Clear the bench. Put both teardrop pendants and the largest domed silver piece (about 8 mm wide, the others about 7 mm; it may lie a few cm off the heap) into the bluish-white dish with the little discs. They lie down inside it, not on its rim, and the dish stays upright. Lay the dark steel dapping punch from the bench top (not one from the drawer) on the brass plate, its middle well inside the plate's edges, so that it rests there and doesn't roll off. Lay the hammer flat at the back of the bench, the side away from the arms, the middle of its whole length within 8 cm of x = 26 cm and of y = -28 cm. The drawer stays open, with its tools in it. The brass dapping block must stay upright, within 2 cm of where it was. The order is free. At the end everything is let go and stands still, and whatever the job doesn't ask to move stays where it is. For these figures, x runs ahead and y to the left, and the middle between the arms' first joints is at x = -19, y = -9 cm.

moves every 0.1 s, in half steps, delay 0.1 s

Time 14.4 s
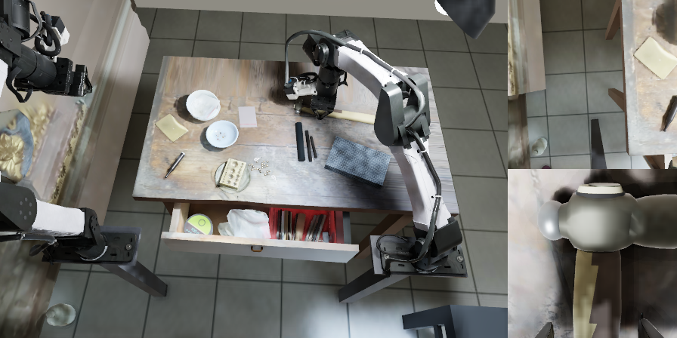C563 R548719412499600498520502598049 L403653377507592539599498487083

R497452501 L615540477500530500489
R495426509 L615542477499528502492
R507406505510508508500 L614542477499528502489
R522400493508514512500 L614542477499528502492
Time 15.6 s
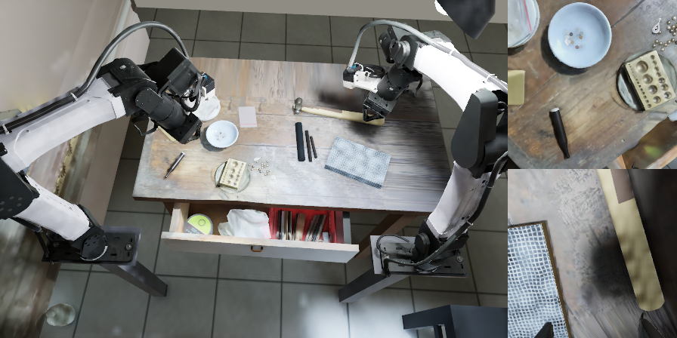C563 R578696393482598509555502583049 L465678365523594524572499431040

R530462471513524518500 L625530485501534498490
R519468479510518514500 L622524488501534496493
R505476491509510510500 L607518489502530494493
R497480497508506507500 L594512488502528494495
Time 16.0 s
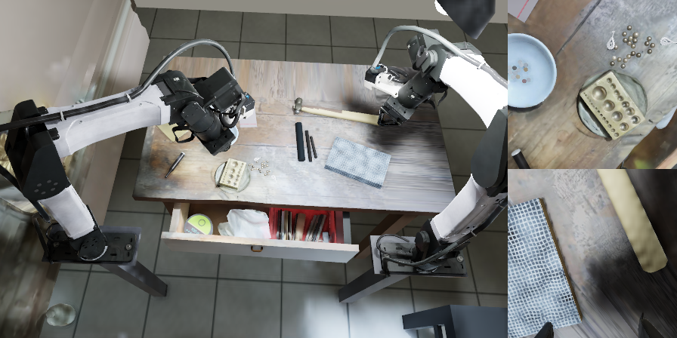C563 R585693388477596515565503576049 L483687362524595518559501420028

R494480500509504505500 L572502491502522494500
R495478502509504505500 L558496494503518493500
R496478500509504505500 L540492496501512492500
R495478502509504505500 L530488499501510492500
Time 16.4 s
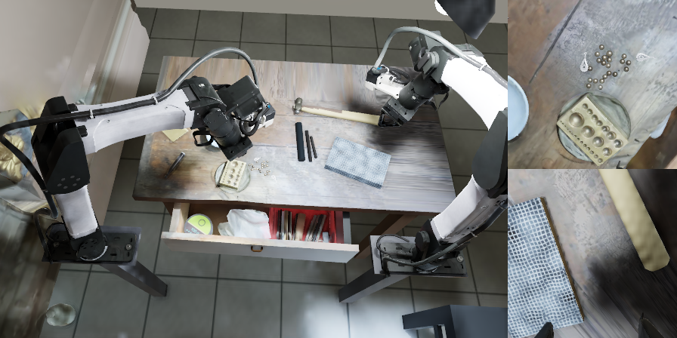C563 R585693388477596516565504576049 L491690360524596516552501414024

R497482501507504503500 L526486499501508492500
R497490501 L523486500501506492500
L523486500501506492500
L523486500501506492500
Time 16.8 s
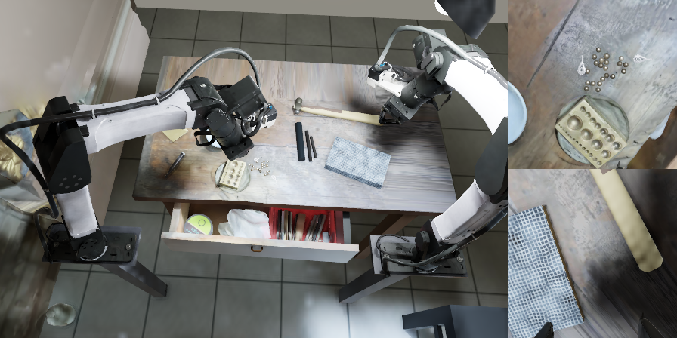C563 R584690388475595519567502575049 L492690360525596516550501414024

L518490498500504494500
L510496497
L505498498
hold
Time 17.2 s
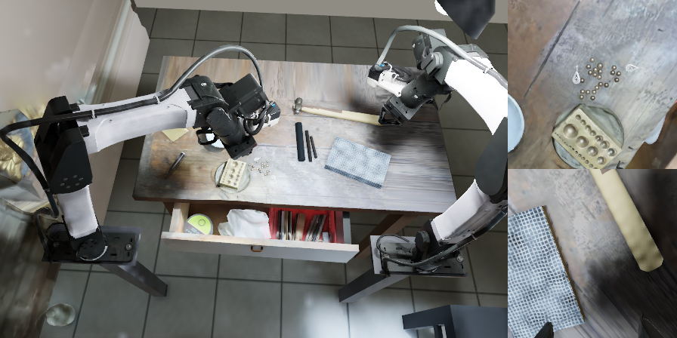C563 R584690388475595520567502574049 L494689360528595515549500413024

hold
hold
hold
L509514499499516504500
L516526497497530507500
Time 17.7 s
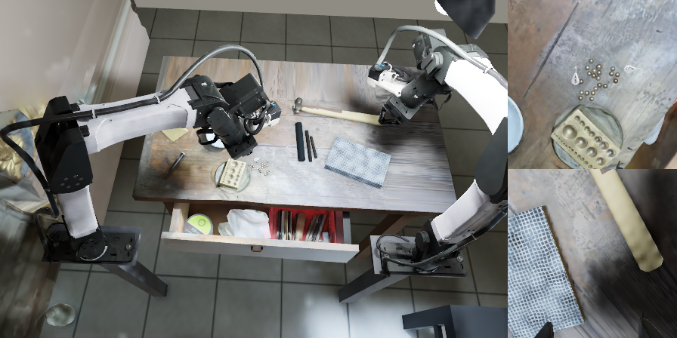C563 R584690388475595520567502574049 L495688360529595515548499412024

L519538494496548511500
L515540493496560516500
L514536492496568516500
L515532495497572514500
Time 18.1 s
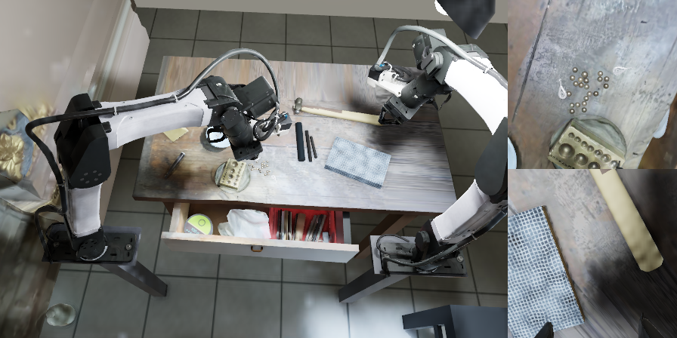C563 R584690388475595520567502574049 L499694360525597507527500404024

L515532495499574515500
L515534495501574515500
L512534496501574513500
L511534498503574514500
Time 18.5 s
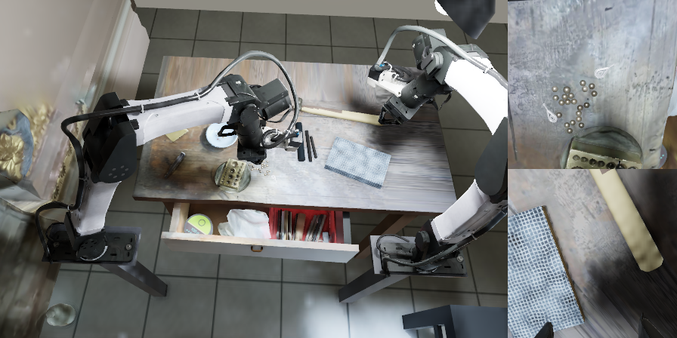C563 R584690388475595520567502574049 L502700359518598498492499400024

L515534495503576514500
L517534494505576515500
L515534493508576514500
L514534497510574514500
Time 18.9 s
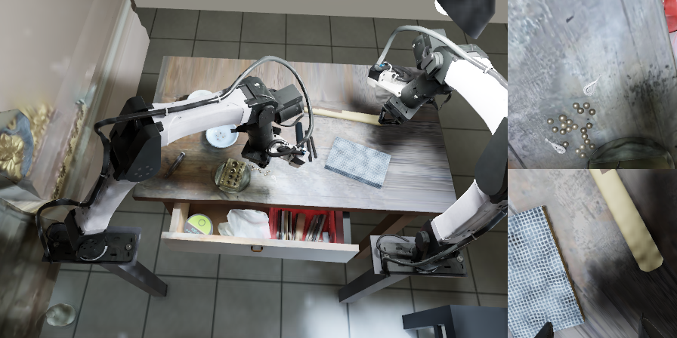C563 R584690388475595520567502574049 L506705359510599494456499410024

L515530501511574515500
L518530504514574514500
L516524504513566511500
L511520504513556511500
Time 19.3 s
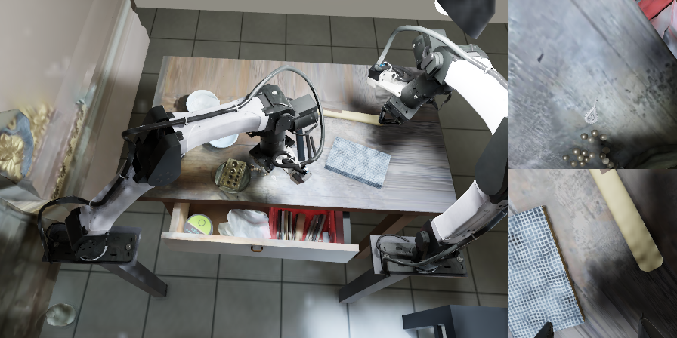C563 R584690388475595520567502574049 L511709358503600496427499432024

L502510505509536510500
L493508506505520508500
L487506506503510508500
L485506505503504508500
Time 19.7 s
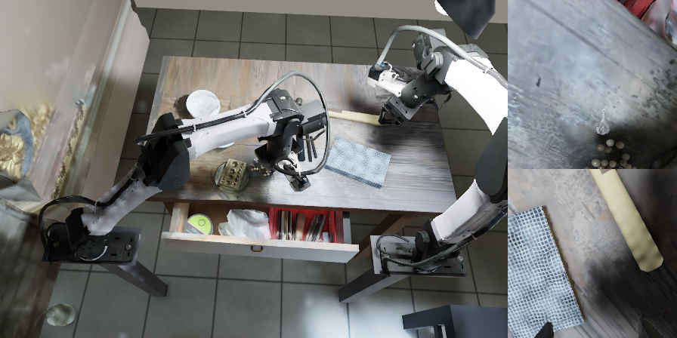C563 R584690388475595520567502574049 L514711358501600499415500447024

L485506505502502507500
L486506503502500507500
L489506502500500506500
L490506503
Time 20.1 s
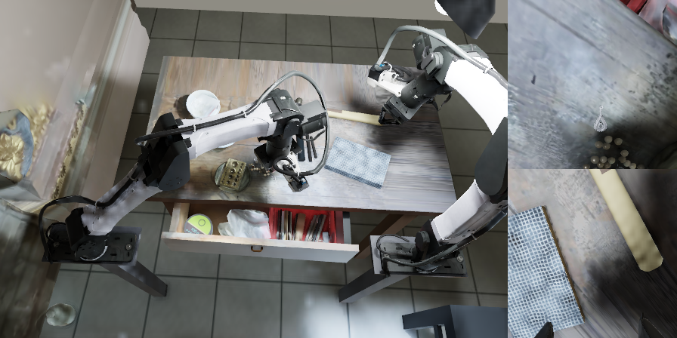C563 R584690388475595520567502574049 L513711358499600500414499448024

L495504502
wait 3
L499516497
L500528496
L497538492
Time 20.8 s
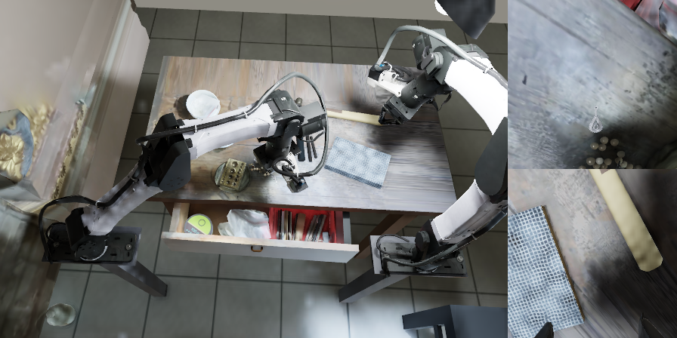C563 R584690388476595520567502574049 L512712358498600500414498449024

L496532494
L498518493
L500510494
L500508496
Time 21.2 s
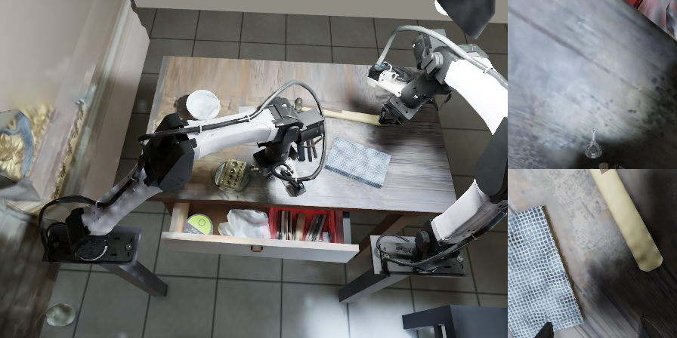C563 R584690388476595520567502574049 L512717358497600499414497449024

L500510496
L498510493
L498512493
L495514492
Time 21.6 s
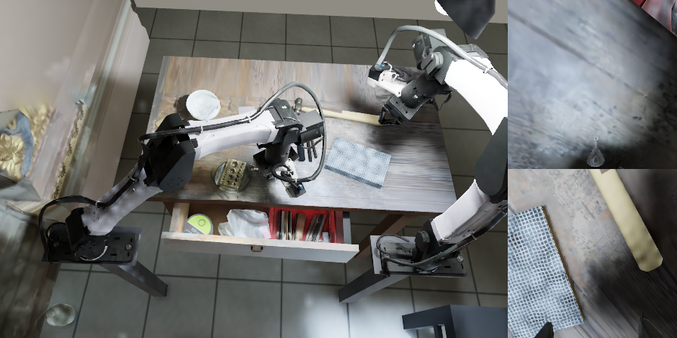C563 R584690388476595520567502574049 L512719358497600499414497449024

L495510492
L495506492
L495506492
L495504492
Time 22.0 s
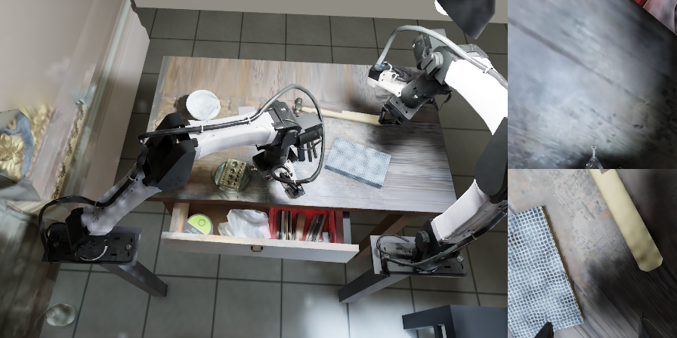C563 R584690388476595520567502574049 L511720358497600500414498449024

L495506492
L495506492
L495504492
L496504494
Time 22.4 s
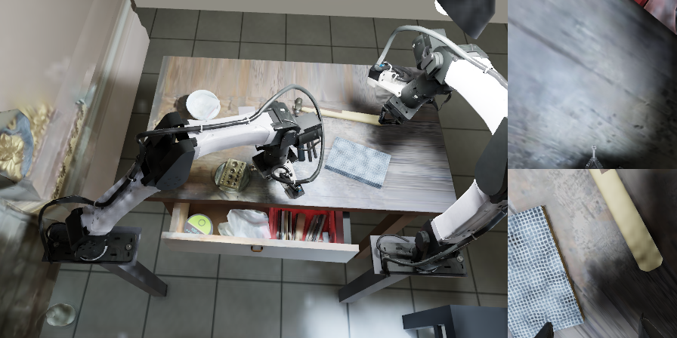C563 R584690388476595520567502574049 L511720358498600500414498449024

L496504494
L496504494
L496504494
L498504495
L500504496
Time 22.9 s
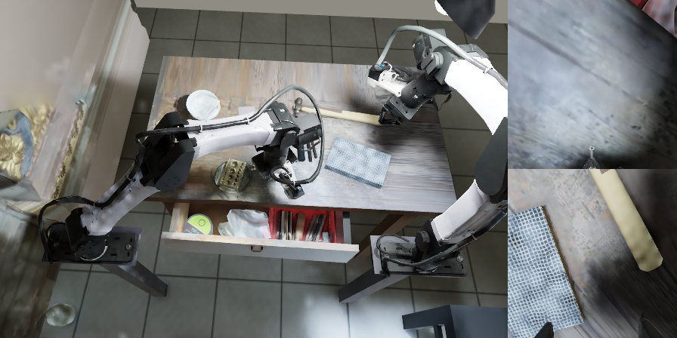C563 R584690388476595520567502574049 L511720358498600500414498448024

L499504497
L501504498
L501504498
L501504498
L501504498
L501504498
L501504498
L501504498
L501504498
L501504498500502500495
L501504498500502500495
L499504497500502500495
L499504497499502502495
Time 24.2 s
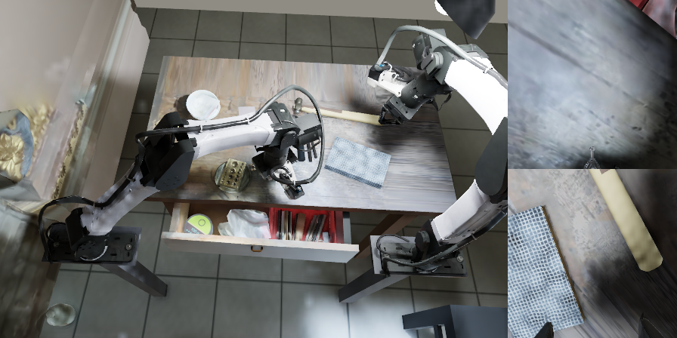C563 R584690388476595520567502574049 L511721358498600500414499448020

L497504497499502502495
L497502497499500502495
L496502499499500502495
L496502499499500502495
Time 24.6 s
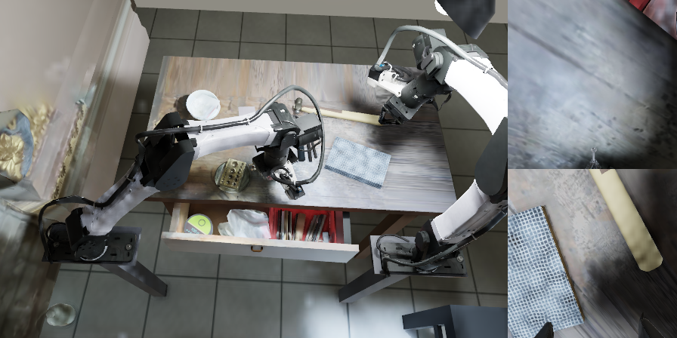C563 R584690388476595520567502574050 L512721358499600501414499448013

L496502499499500502495
L496502499499500502495
L496502499499500502495
L496502499499500502495
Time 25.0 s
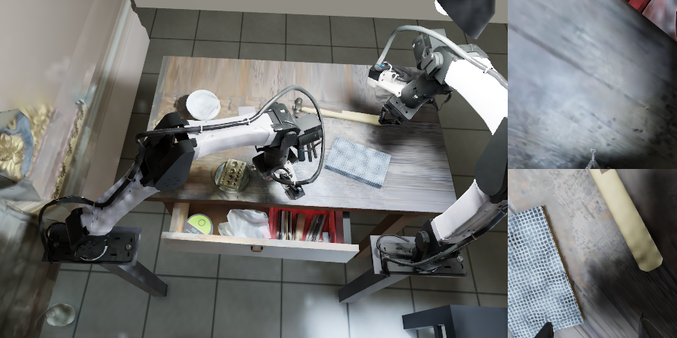C563 R584690388476595520567502574050 L512721358499600500414499448011

L501494503500500500508
L509484505501500498500
L512470507502500494500
L521460512505500487500
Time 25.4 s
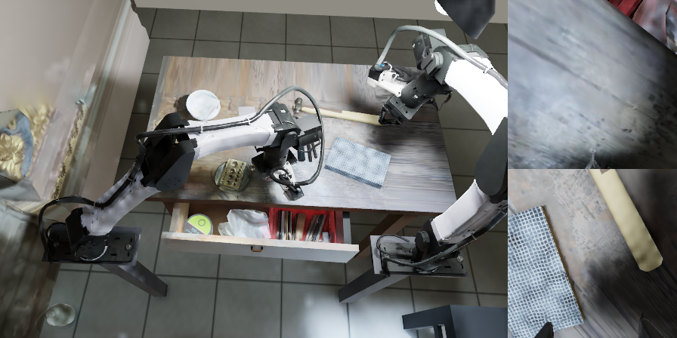C563 R584690388476595520567502574050 L511720357496600499414496449011

L517430511504500491500
L513400511501500496500
L524408515506500489500
L535440522509500482500
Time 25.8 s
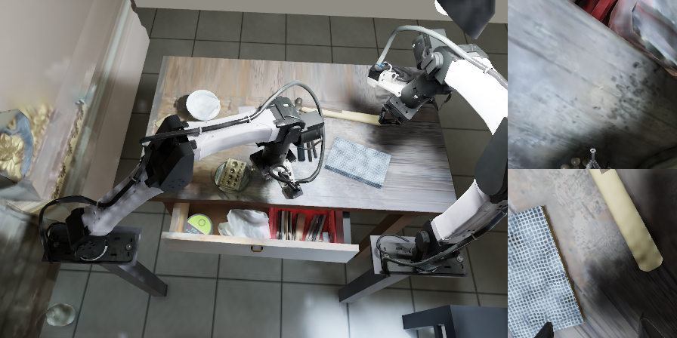C563 R584690388476595520567502574050 L509714356491599496415490449011

L523464517508500486500
L520468516507500488500
L520466516507500488500
L520466516508500486500
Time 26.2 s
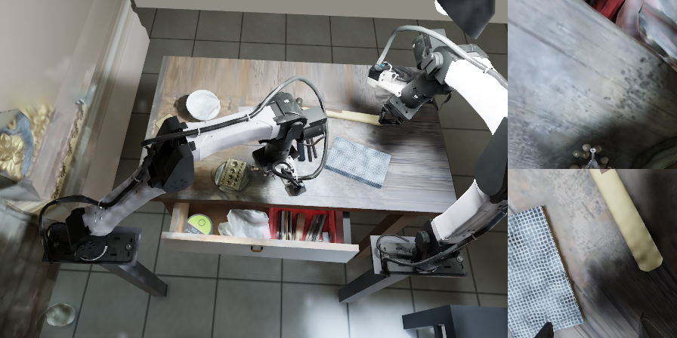C563 R584690388476595520567502574050 L510712356492600497414492449011

L514472514506500489500
L507478511505500493500
L507478509505500493500
L505480508505500493500
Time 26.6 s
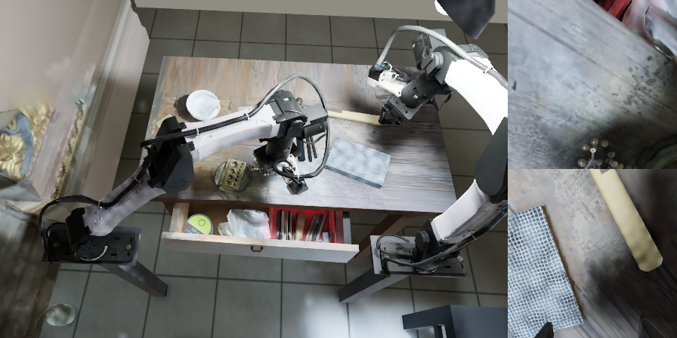C563 R584690388476595520567502574050 L511711357494600498414494449011

L503482508504500495500
L502482507
L500482504
L500484504
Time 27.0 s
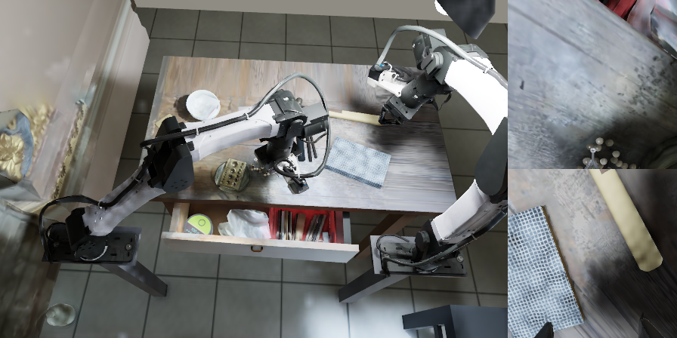C563 R584690388476595520567502574050 L512710357496600499414496449011

L499488502
L497492501
L496500500
L496508499
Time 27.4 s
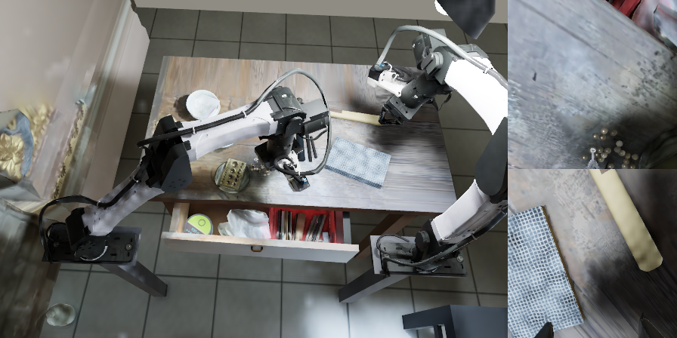C563 R584690388476595520567502574050 L513707358498600500414499449011

L498508499
L498508499
L498508499
L500508500
L500508500
L500508500
L500508500
L498510499
L498510499
L498510499
L496510499
L478500519499490502500
L458492538499482502500
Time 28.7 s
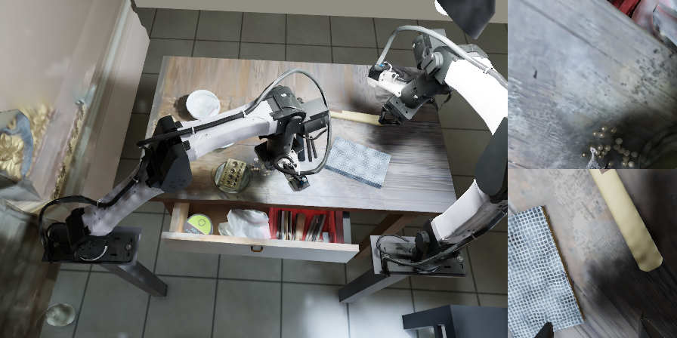C563 R584690388476595520567502574050 L512707358498600500414498449011

L455486539500480500500
L454458555503476493500
L452444559504472489500
L445444561504470491500
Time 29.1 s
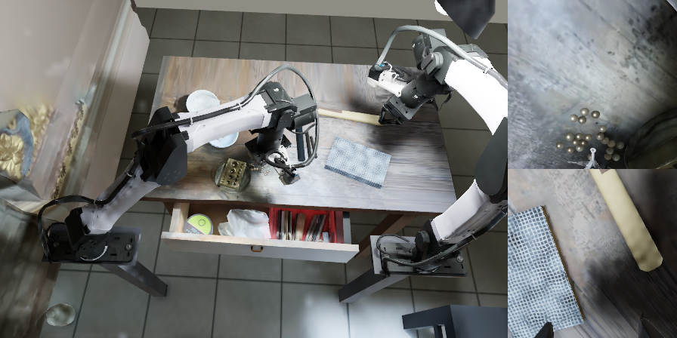C563 R584690388476595520567502574050 L505710363493600498419493442011

L440460563503468493500
L438474562503468493500
L439480560504468495500
L438480558504468495500
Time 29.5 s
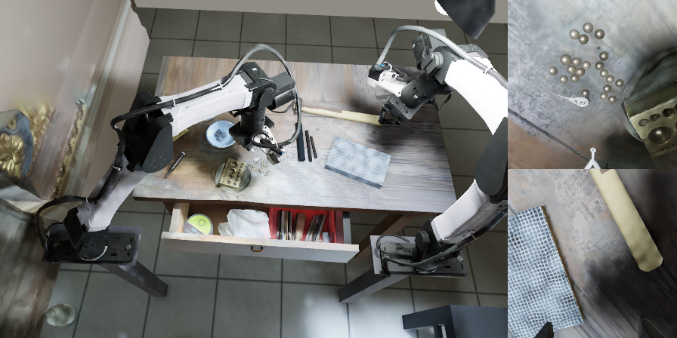C563 R584690388476595520567502574050 L495708374494600498429494430011

L439478560505468493500
L439476560505470493500
L439484560505472493500
L440494558505476493500
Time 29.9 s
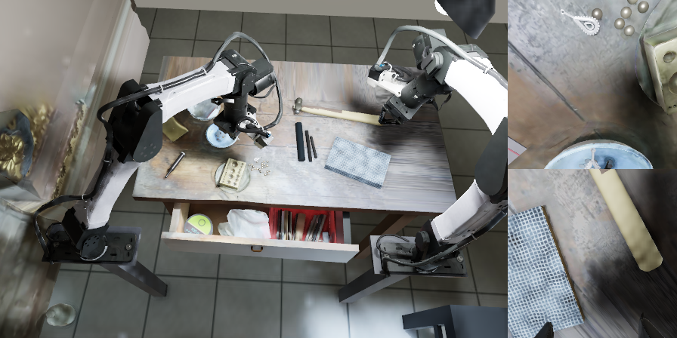C563 R584690388476595520567502574050 L484709384495600497440494420011

L457492541504484495500
L474502522504490495500
L489512511504496495500
L493518502
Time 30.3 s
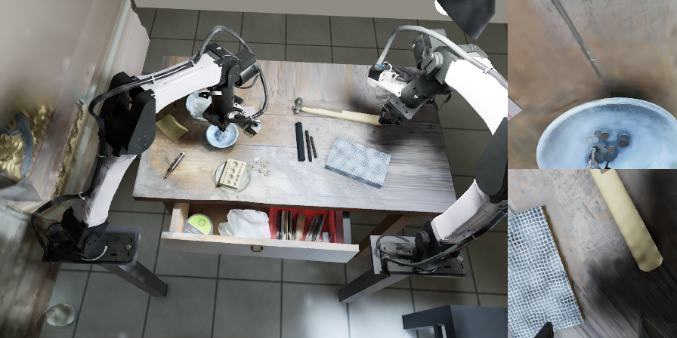C563 R584690388476595520567502574050 L478713391496600497447495415011

L495512502
L495506502
L495504502
L496498500
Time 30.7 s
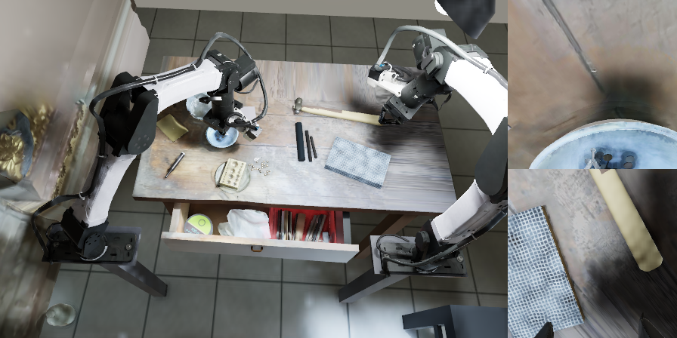C563 R584690388476595520567502574050 L478717390496600497447496415011

L495494502
L497492503503498497514
L497492503503498497507
L495490502
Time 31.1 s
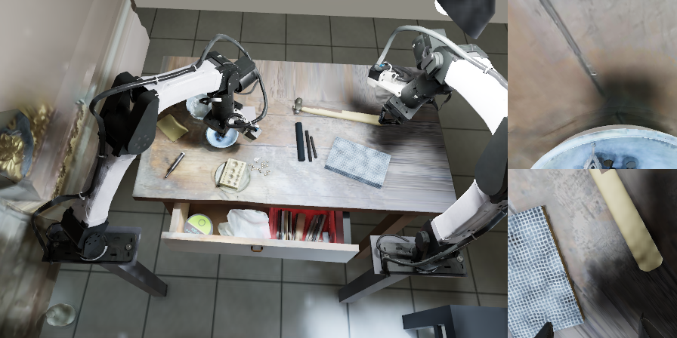C563 R584690388476595520567502574050 L478718390496600498447496415019

L495488502
L497486503
L499484504
L500486504
